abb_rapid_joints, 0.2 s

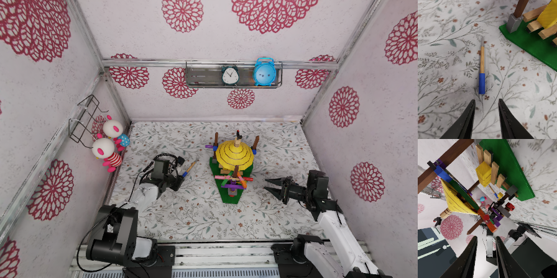R joints -7 52 27 -18 -62 94, 234 -183 179, 46 83 -32, -69 10 -72, 31. L joints -10 83 37 -9 16 18, 327 206 62, 51 -36 -78, -57 -82 0, 39. Camera -93 83 909, 62 -3 -79, -2 -100 2
T_ROB_R: MoveAbsJ [-6.7,52.3,27.4,-17.6,-61.8,93.9], vmax, fine, tool0;
T_ROB_R: g_MoveTo 30.8;
T_ROB_L: MoveAbsJ [-9.5,82.8,37.2,-9.1,16.0,18.4], vmax, fine, tool0;
T_ROB_L: g_MoveTo 39.3;

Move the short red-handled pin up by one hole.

T_ROB_R: g_MoveTo 31.7;
T_ROB_L: MoveAbsJ [-7.8,77.5,42.0,-18.3,17.6,20.0], vmax, fine, tool0;
T_ROB_L: g_MoveTo 40.1;
